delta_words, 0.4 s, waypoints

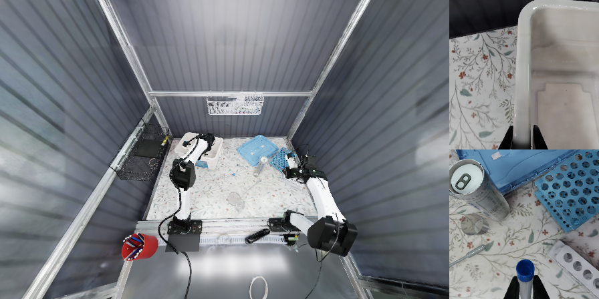R 388 724 411, -17 80 58, 98 9 16, 12. L -236 725 537, -68 71 18, 23 -2 97, 15. Camera 902, 0 77 63, 100 0 0

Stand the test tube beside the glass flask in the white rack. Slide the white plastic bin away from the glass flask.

R right 54 up 33 away 3 tipaway 21 ccw 3 tipright 1 close 6 L left 4 down 13 away 3 tipnear 1 ccw 1 tipleft 1 close 15
